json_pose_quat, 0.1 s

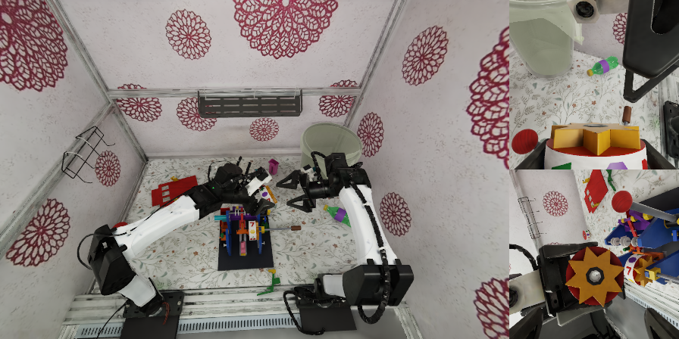R 257 -169 319, 20 85 -48, -22 -44 -87, 91. L 271 -108 285, 21 -85 -47, -95 -30 10, 72. Camera -116 -46 884, 65 -3 -76, -4 -100 0
{"right": {"position": [0.257, -0.169, 0.319], "rotation": [0.508, -0.849, 0.144, -0.029], "gripper": 0.091}, "left": {"position": [0.271, -0.108, 0.285], "rotation": [0.339, 0.707, -0.487, 0.385], "gripper": 0.072}}

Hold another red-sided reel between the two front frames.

{"right": {"position": [0.257, -0.170, 0.316], "rotation": [0.500, -0.855, 0.132, -0.036], "gripper": 0.092}, "left": {"position": [0.267, -0.102, 0.287], "rotation": [0.331, 0.706, -0.498, 0.379], "gripper": 0.069}}
